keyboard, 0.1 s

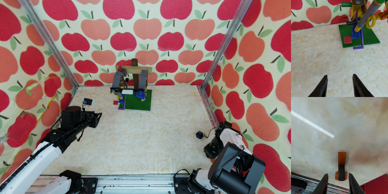R 376 761 203, 6 99 -13, 84 2 55, 36. L -282 591 374, 20 55 81, 97 0 -24, 44. Camera 798, 0 76 65, 100 0 0

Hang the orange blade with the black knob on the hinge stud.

R> f3
